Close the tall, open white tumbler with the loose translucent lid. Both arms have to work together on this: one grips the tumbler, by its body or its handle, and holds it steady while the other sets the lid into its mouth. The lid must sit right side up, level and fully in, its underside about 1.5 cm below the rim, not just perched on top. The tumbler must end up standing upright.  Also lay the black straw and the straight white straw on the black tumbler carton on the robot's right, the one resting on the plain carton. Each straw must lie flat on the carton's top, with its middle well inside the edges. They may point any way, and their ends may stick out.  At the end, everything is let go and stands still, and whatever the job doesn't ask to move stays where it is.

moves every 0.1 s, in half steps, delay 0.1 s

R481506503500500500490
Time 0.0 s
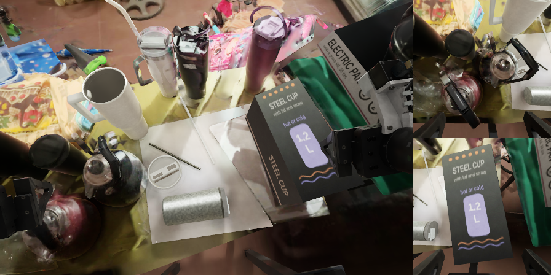C568 R561592282493588547599499516092 L422592262491588546599501517092

R463514507500500500490
R438520511500500500484
R425520517504502501489
R430514520508506501495
R434514523506508501489
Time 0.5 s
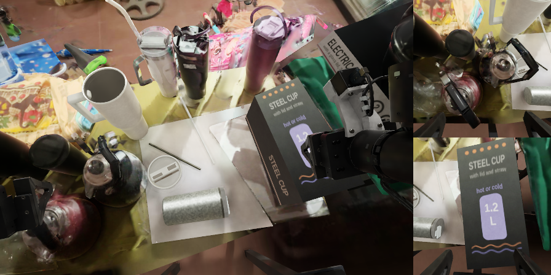C568 R550597282491590543598499521072 L422592262491588546599501517092

R434514525506506501489
R427520528502504500495
R448518525
R448522527500504500490
R444524526502502500490
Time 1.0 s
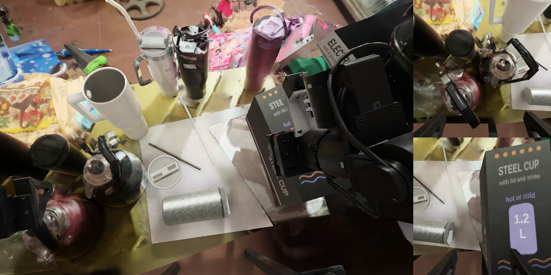C568 R536601284491590542597498524060 L422592262491588546599501517092

R427532528500498500494
R446526525
R449530529500502500489
R447534531502500500490
R431544532500496500495
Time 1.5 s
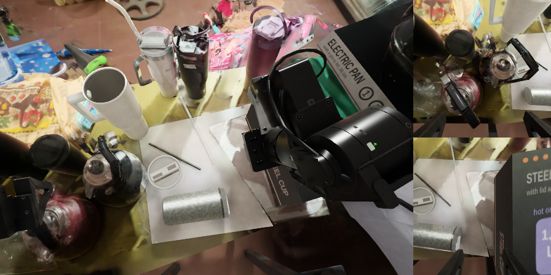C568 R525607288491592539596498527045 L422592262491588546599501517092

R446534527
R451538531500498502489
R451542533502498502489
R440554538500496500494
R451544529
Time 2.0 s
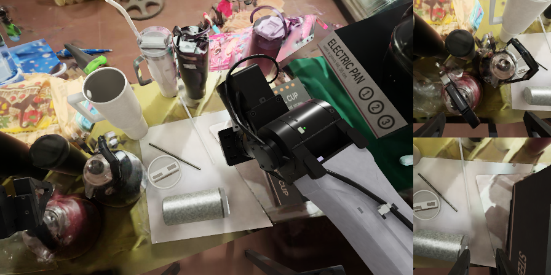C568 R515616292490593536595498531032 L422592262491588546599501517092

R455546532500496500490
R456548536500496502490
R450562539498492502495
R457552530498492502500
R457552530500490502500
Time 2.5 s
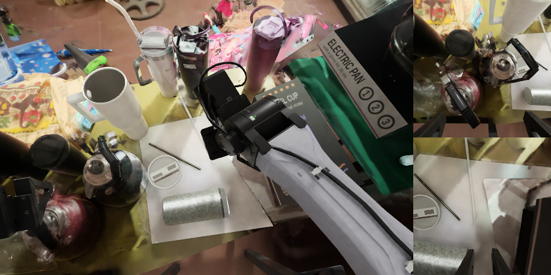C568 R508628298491594532594497534022 L422592262491588546599501517092

R457554534499490504500
R454570538497486504500
R462558529496488501500
R464552527497490504500
R468542528501492506500
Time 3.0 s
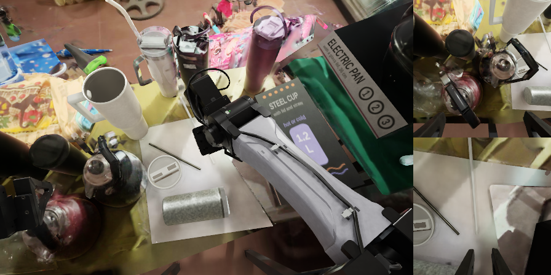C568 R503640304491595529593497537022 L422592262491588546599501517092

R467542530503494507500
R472542528501494504500
R477538523499494504500
R479534517499496504500
R482526516499496504500
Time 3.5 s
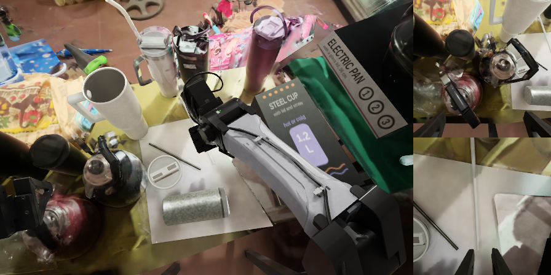C568 R500647308491595530592497539022 L422592262491588546599501517092

R482522516501496504500
R484522514
R484524514
R486524512
R488522510
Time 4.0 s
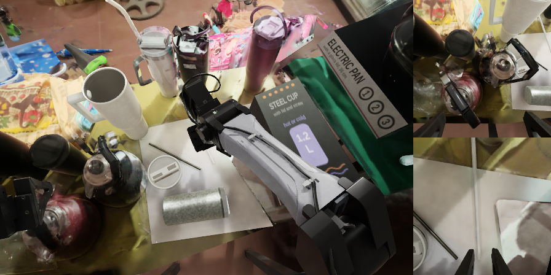C568 R499650310490595531592497539022 L422592262491588546599501517092

R489516506
R489512505
R490510503
R492510503
R492510501
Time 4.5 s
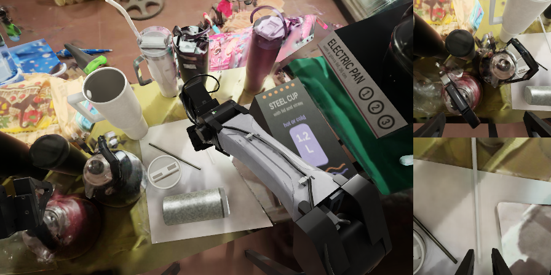C568 R498651311490595531592497539022 L422592262491588546599501517092

R492510501
R494504501
R496500501
R498498502
R498496502
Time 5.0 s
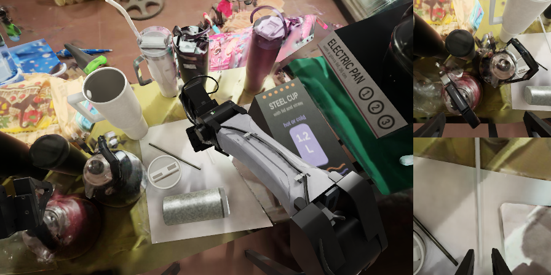C568 R498653311488595530591498541022 L422592262491588546599501517092

R500496502
hold
R500496502
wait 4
R495514507
R492530511
R489548519
R489554519
R489552519500498502500
R492532513
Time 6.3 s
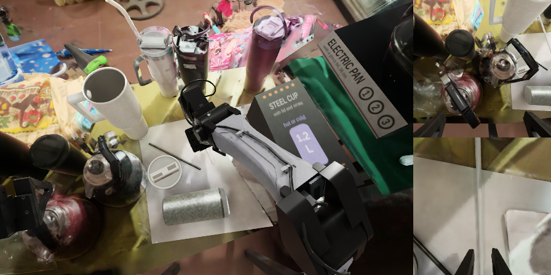C568 R496660313489595529591499541022 L422592262491588546599501517092

R493526509
R495522509
R495526509
R497528506
R497526506
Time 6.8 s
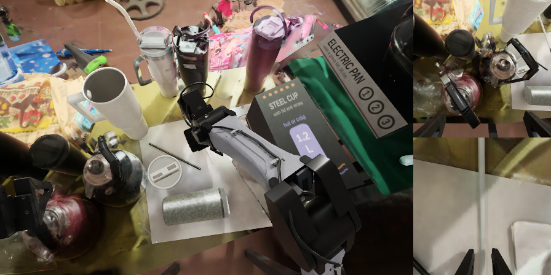C568 R495665315487595529591499542022 L422592262491588546599501517092

R497522506
R499516504
R499516504
R499516506
R499516504
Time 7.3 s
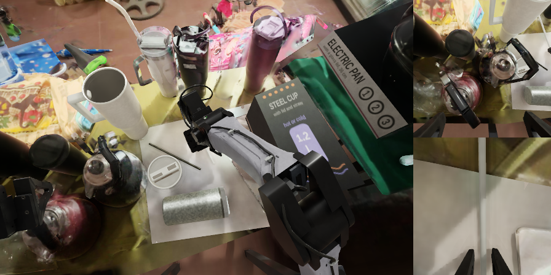C568 R494668315487595529591499542022 L422592262491588546599501517092

R500514502
R502510502
R502510500
R502510500
R502510500
R502510500
R502510498
R502508498
R502508498
R502508498
R502508498
R505508497
R505508497
R505508497
R502502498
R500498500
R500498500498500498478
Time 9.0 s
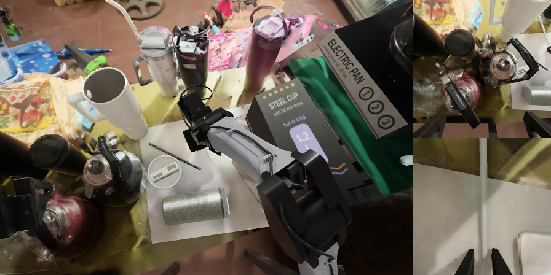C568 R493668316486594530591500542022 L422592262491588546599501517092

R500498498498500498478
R505498495499502496494
R507498495499502496494
R507498495499502496494
R507480495
R507460495
R512430473
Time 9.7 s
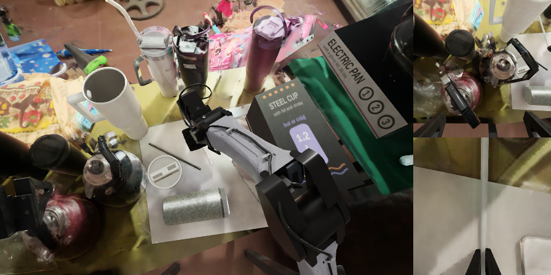C568 R492668317485594529591501542007 L422592262491588546599501517092

R519400452
R529372427
R525376439506502501494
R527366427508502501494
R531364426508502501495
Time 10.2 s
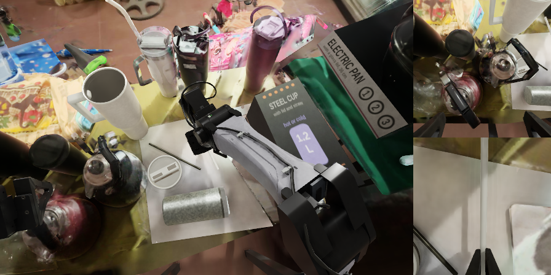C568 R496657310487595527591501542007 L422592262491588546599501517092

R545356411
R538380433
R541374439
R548372434
R557350429
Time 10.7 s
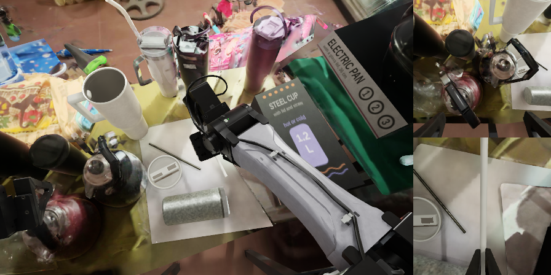C568 R502640300487595527591501542007 L422592262491588546599501517092

R544364448506502501495
R546354446510502503495
R561360440506504501495
R576350432504508499495
R567374445506508501495
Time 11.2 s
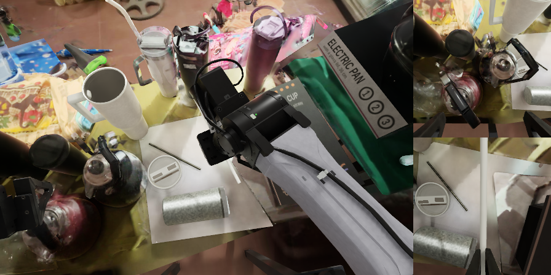C568 R507620293487595527591500542007 L422592262491588546599501517092

R587384446506508501495
R607394445502510498494
R619410457502510498495
R615420462506506501495
R607438461506502501494
